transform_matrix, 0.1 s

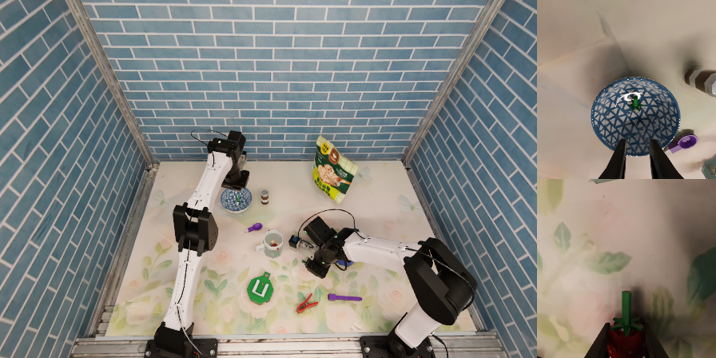R 243 -91 19, 12 20 -97, 85 -53 0, 28. L 500 171 114, 16 -4 -99, -26 -97 0, 23. Camera -112 71 916, 63 -2 -77, -2 -100 1
right matrix: 0.517 0.847 0.125 0.243 0.822 -0.532 0.203 -0.091 0.238 -0.002 -0.971 0.019; gripper: 0.028
left matrix: 0.952 -0.257 0.164 0.500 -0.254 -0.966 -0.041 0.171 0.169 -0.003 -0.986 0.114; gripper: 0.023

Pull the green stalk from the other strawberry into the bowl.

right matrix: 0.522 0.844 0.126 0.245 0.819 -0.537 0.201 -0.090 0.237 -0.002 -0.971 0.021; gripper: 0.027
left matrix: 0.955 -0.260 0.145 0.498 -0.257 -0.966 -0.036 0.172 0.150 -0.003 -0.989 0.107; gripper: 0.024
